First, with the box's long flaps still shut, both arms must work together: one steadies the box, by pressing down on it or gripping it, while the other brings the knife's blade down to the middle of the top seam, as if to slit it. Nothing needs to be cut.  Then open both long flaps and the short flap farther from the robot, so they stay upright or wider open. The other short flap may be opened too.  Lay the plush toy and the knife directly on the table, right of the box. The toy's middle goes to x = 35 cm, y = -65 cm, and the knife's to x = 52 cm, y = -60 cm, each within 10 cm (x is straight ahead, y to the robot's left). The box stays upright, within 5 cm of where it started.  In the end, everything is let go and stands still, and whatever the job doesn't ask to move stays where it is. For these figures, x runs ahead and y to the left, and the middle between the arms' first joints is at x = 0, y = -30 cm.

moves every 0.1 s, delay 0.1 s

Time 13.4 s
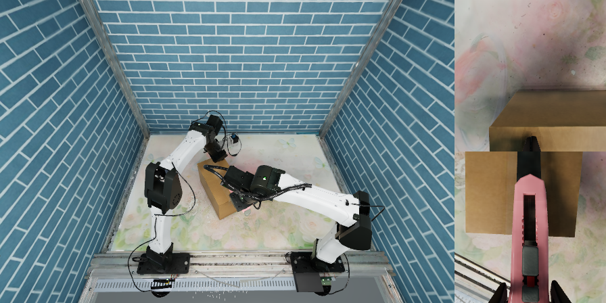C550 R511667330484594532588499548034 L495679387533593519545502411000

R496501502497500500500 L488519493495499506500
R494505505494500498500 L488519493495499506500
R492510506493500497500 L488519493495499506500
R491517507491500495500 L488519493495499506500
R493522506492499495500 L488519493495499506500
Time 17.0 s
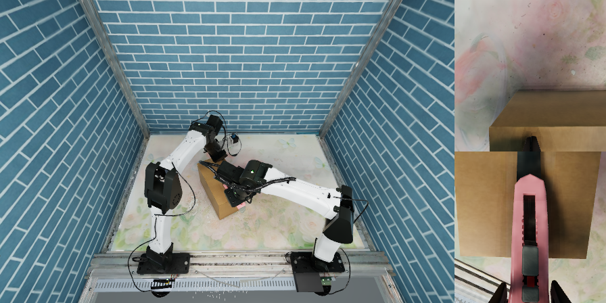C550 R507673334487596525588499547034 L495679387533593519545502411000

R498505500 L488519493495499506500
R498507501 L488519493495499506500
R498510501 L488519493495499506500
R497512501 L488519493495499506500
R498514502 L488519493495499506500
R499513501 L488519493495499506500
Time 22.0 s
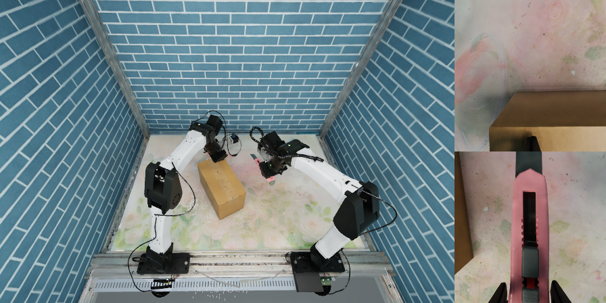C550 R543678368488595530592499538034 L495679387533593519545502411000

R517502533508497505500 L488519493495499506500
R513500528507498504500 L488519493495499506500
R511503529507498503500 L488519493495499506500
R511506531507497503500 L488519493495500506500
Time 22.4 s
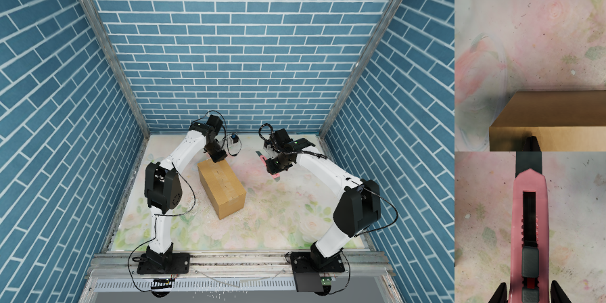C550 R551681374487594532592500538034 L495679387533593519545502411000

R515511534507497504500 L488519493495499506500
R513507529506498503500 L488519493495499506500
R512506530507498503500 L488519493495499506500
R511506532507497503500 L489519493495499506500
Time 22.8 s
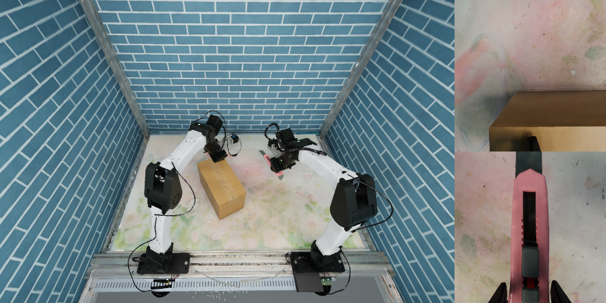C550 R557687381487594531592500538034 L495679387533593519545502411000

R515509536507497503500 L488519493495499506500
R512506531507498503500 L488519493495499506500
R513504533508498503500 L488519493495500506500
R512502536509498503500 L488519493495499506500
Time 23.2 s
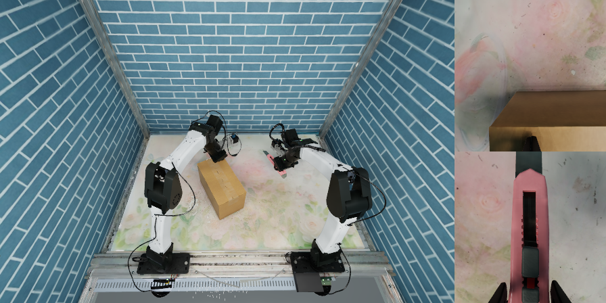C550 R564694387486594530592501539034 L495679387533593519545502411000

R516506540508498503500 L488519493495499506500
R512501535508498503500 L489519493495499506500
R513498537509498503500 L488519493495499506500
R513496539510498503500 L488519493495499506500
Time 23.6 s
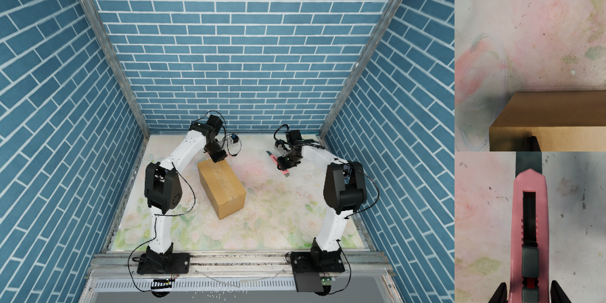C550 R571702393486595528592502539034 L495679387533593519545502411000

R516500545510498503500 L488519493495499506500
R513499538509498502500 L488519493495499506500
R514500536509498502500 L488519493495499506500
R515500538509498502500 L488519493495499506500
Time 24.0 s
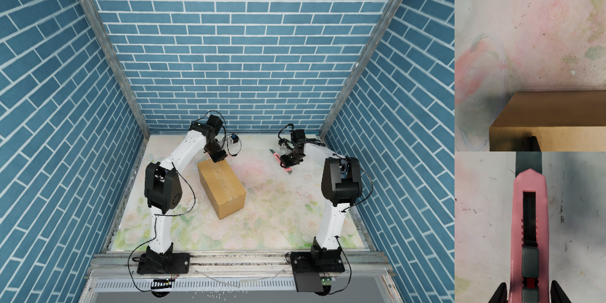C550 R577708400485594529592503539034 L495679387533593519545502411000

R518502543509498502500 L488519493495500506500
R515499538509499502500 L488519493495499506500
R511501532508498501500 L488519493495499506500
R506500528508498501500 L489519493495499506500
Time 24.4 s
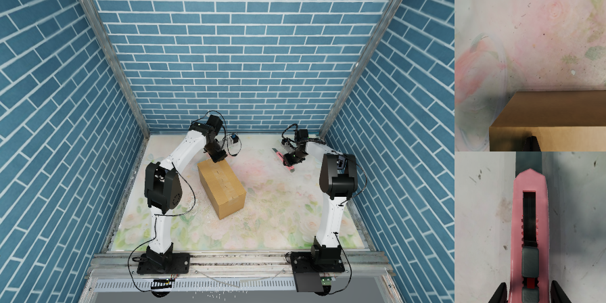C550 R584714407485594530592503539034 L495679387533593519545502411000

R505500529509498501500 L488519493495499506500
R505499527508499502500 L488519493495499506500
R504497523508499502500 L488519493495500506500
R501495522509499502500 L488519493495500506500
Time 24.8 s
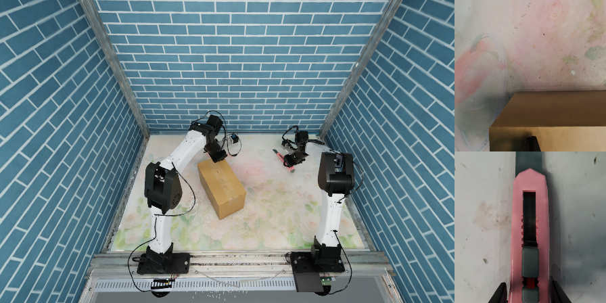C550 R586719410484594530592503540034 L495679387533593519545502411000

R499496518508499501500 L488519493495499506500
R497498515506499501500 L488519493495499506500
R497500513505500501500 L488519493495499506500
R498503511505500501500 L488519493495499506500
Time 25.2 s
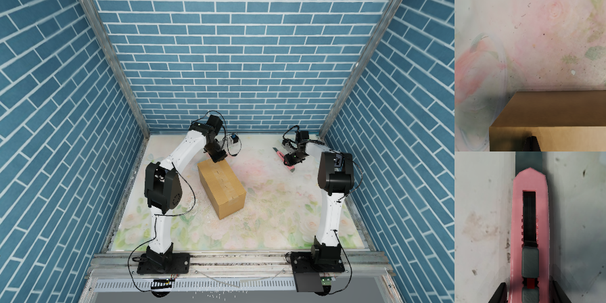C550 R587720412483593533591502541034 L495679387533593519545502411000

R498505509504500501500 L488519493495499506500
R498505508503500501500 L488519493495499506500
R498504506 L488519493495499506500
R498504505 L488519493495499506500
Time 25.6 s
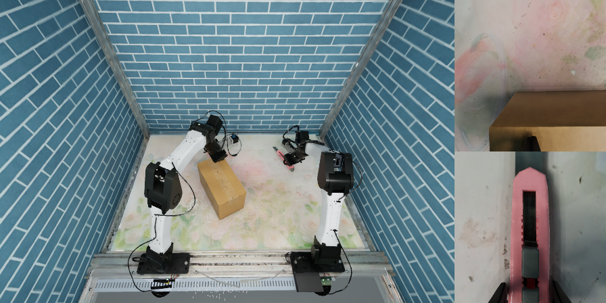C550 R587720414483592535591501541034 L495679387533593519545502411000

R498504505 L488518493495499506500
R498504505502500501534 L488519493495499506500
R498504505502500501534 L488519493495499506500
R498505505502500501520 L488519493495499506500
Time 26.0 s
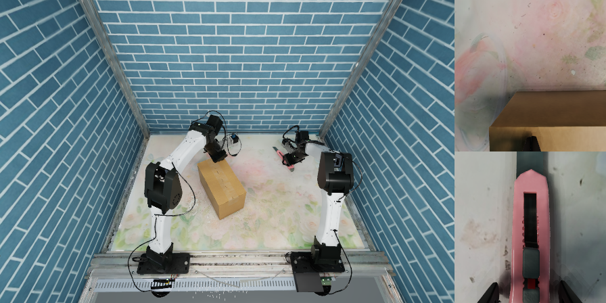C550 R587720414483592535591501541057 L495679387533593519545502411000

R499505503 L488519493495499506500
R499505503 L488519493495499506500
R499505503 L489519493495499506500
R499505502 L488519493495499506500
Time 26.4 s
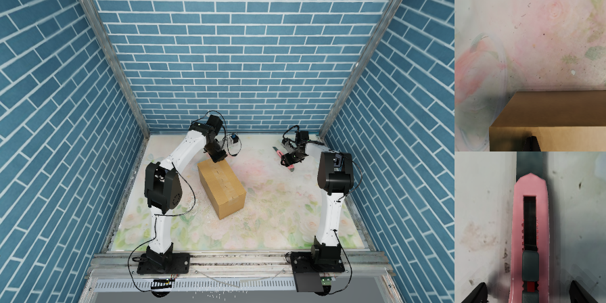C550 R586720414482592536591501541067 L495679387533593519545502411000

R499505502 L488519493495499506500
R499505502 L488519493495500506500
R499505502 L488519493495500506500
R499505502 L488519493495499506500
R499504501 L488519493495499506500
R499504500 L488519493495499506500
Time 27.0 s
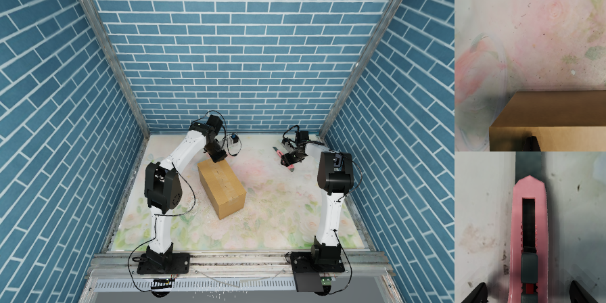C550 R586720415483591537591501541067 L495679387533593519545502411000

R499504500 L488519493495499506500
R499504500 L488519493495499506500
R499484500 L488519493495499506500
R499464500 L488519493495499506500
R494451492501501501500 L488519493495499506500
R489438486505500502500 L488519493495499506500
R477437468513500505495 L488519493495499506500
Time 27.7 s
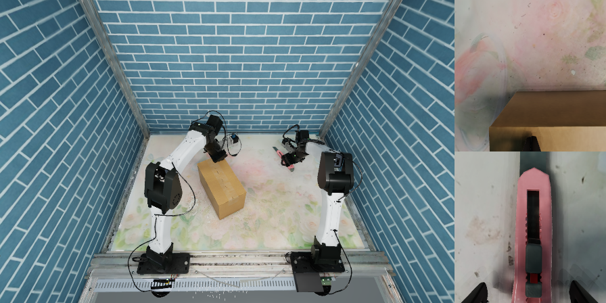C550 R586718412482593533591503541067 L495679387533593519545502411000

R467439452519500507495 L488519493495499506500
R456447445523500510490 L488519493495499506500
R452449454528500511490 L488519493495499506500
R453450462531501512490 L488519493495499506500
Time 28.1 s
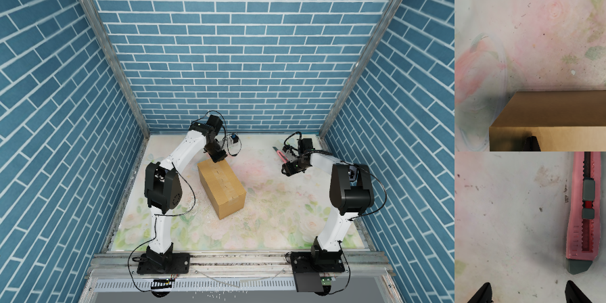C550 R578708390478590539591504542057 L495679387533593519545502411000

R455450463532501513490 L488519493495499506500
R455449463532502514490 L488519493495499506500
R456449462532503514490 L488519493495499506500
R457449461531504514490 L488519493495499506500
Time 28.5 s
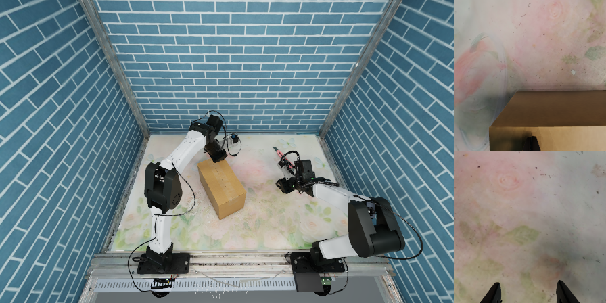C550 R563702368469578555589503546042 L495679387533593519545502411000

R460450459530505514490 L488519493495499506500
R461452459528507515490 L488519493495499506500
R462454459527509516490 L488519493495499506500
R459458464525511516490 L488519493495499506500
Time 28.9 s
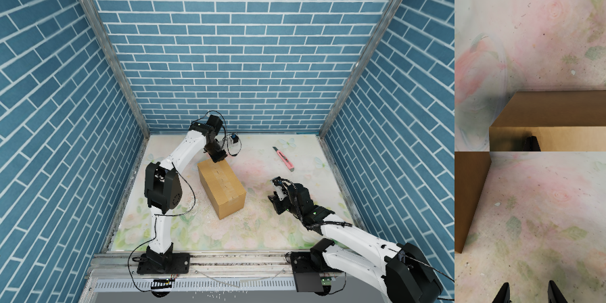C550 R546695347457560568584499554028 L495679387533593519545502411000

R458460471523514517490 L489519493495499506500
R452460483522516518490 L488519493495499506500
R447461491521518520491 L488519493495499506500
R438457497521517523493 L488519493495499506500
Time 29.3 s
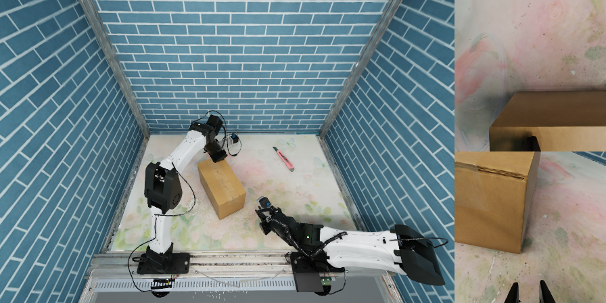C550 R529694331452548574581491559013 L495679387533593519545502411000

R427445498521515529495 L488519493495499506500
R432438500516513532495 L488519493495499506500
R445441500511512530500 L488519493495499506500
R470449504507510524500 L488519493495499506500
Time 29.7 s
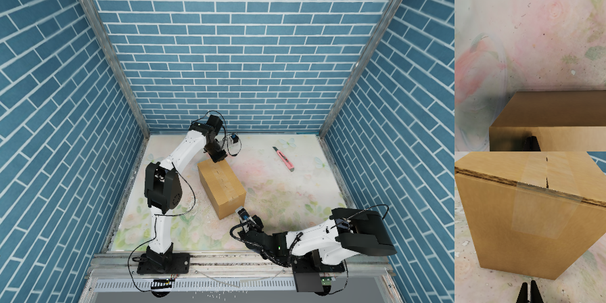C550 R508693327454533582584486553000 L495679387533593519545502411000

R486460504504509519500 L488519493495499506500
R495469505503507515500 L488519493495499506500
R495472503502506513500 L488519493495499506500
R494473502502505512500 L489519493495500506500
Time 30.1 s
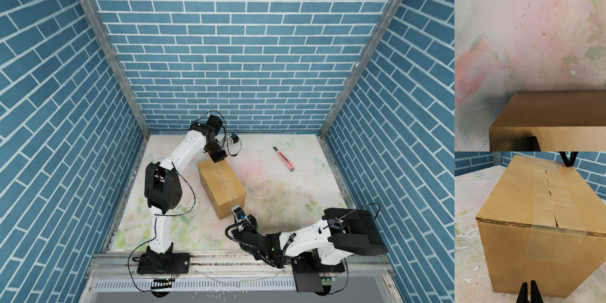C550 R504688328455526585587491549000 L495679387533593519545502411000

R494474502501504512500 L488519493495499506500
R494475502501504512500 L488519493495499506500
R494475502501504512500 L488519493495499506500
R494475502501504512500 L488519493495499506500
R494475502501504512500 L488519493495499506500
R494475502501504512500 L488519493495499506500
R494475502501504511500 L488519493495499506500
R494475502501504511500 L488519493495499506500
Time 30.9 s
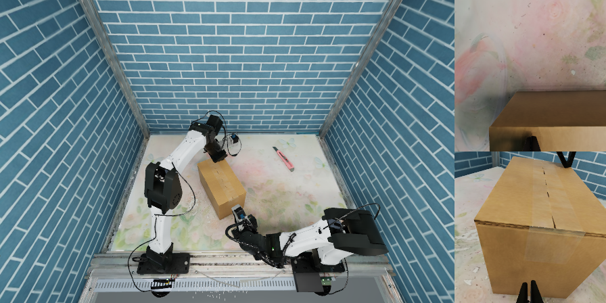C550 R504687328455526586587492548000 L495679387533593519545502411000

R494477501501503510500 L488519493495499506500
R496480501501503509500 L488519493495499506500
R496481501501502509500 L488519493495499506500
R496481501501502509500 L488519493495499506500
R496481500501502508500 L488519493495499506500
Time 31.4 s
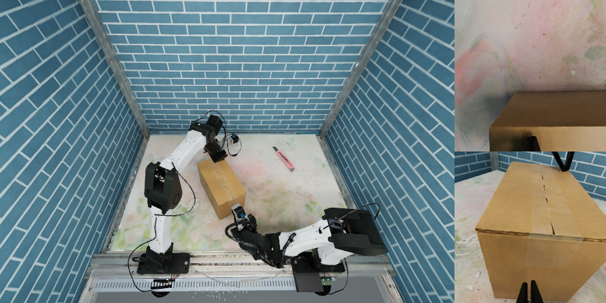C550 R504686328456525586588494547000 L495679387533593519545502411000

R496482500501502508500 L488519493495499506500
R496482500501502508500 L488519493495499506500
R497482501501502508500 L488519493495499506500
R497482501501502508500 L488519493495499506500
R497482501501502508500 L488519493495499506500
R497482501501502508500 L488519493495499506500
R497482500501502508500 L488519493495499506500
R497483500501502507500 L488519493495499506500
